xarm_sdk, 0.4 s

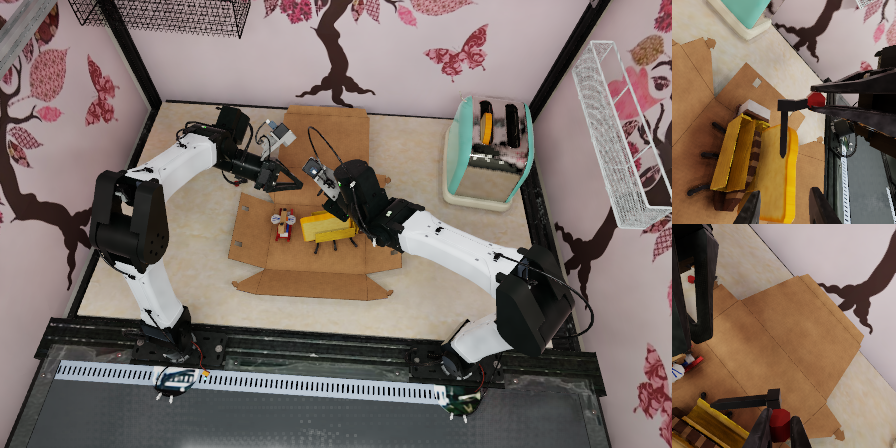R 330 -14 209, 76 40 -50, 64 -57 52, 13. L 332 70 188, -9 -92 -38, -73 -20 66, 30. Camera -184 -35 915, 50 1 -87, 6 -100 2
right.set_servo_cartesian([329.8, -13.6, 208.6, 134.3, -43.7, 83.9])
right.set_gripper_position(121)
left.set_servo_cartesian([332.1, 69.9, 188.5, 120.0, -40.8, -26.2])
left.set_gripper_position(277)

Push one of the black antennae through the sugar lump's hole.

right.set_servo_cartesian([330.8, -36.9, 207.9, 142.5, -43.0, 73.5])
right.set_gripper_position(67)
left.set_servo_cartesian([339.2, 67.7, 195.9, 126.9, -46.3, -32.9])
left.set_gripper_position(225)
